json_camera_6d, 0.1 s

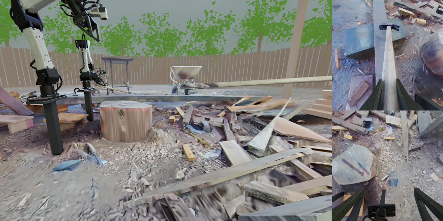R -345 -355 739, 48 85 23, 10 20 -97, 94. L -626 -259 1567, 72 62 31, 25 18 -95, 26. Camera 404, 0 -98 -22
{"right": {"position": [-0.345, -0.355, 0.739], "rotation": [0.874, -0.487, -0.009, 0.102, 0.202, -0.974], "gripper": 0.094}, "left": {"position": [-0.626, -0.259, 1.567], "rotation": [0.646, -0.763, 0.025, 0.254, 0.184, -0.949], "gripper": 0.026}}

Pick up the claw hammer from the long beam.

{"right": {"position": [-0.345, -0.355, 0.740], "rotation": [0.873, -0.487, -0.009, 0.102, 0.202, -0.974], "gripper": 0.094}, "left": {"position": [-0.626, -0.260, 1.569], "rotation": [0.653, -0.757, 0.013, 0.254, 0.202, -0.946], "gripper": 0.000}}
